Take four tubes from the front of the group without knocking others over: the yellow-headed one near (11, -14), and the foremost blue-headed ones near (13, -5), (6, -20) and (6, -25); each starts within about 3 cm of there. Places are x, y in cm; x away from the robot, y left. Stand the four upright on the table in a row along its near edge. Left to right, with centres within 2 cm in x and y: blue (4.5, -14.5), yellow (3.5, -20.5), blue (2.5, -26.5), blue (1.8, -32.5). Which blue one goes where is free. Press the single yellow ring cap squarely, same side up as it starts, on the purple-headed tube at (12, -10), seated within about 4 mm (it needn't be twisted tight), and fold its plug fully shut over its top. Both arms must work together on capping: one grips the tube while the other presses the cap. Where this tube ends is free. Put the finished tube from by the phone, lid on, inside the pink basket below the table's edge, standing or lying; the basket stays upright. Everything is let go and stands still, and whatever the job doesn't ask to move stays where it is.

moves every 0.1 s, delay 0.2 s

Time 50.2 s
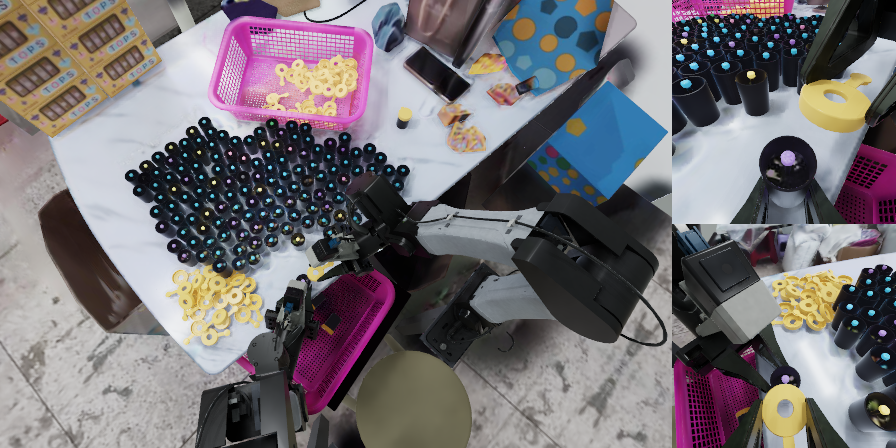C572 R488673284422548459454502589031 L483688281521535591597500478026

R495506498 L500499499
R496505498 L500499499
R496506498
R495506498
R496506498
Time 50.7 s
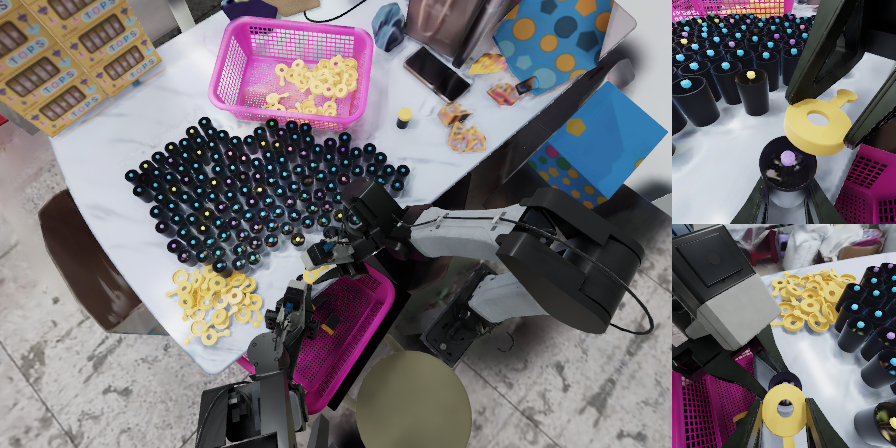C572 R486675283423548459454502589031 L483688281521535591597500478026

R496506498
R496507499
R497508499
R497508499
R496509499
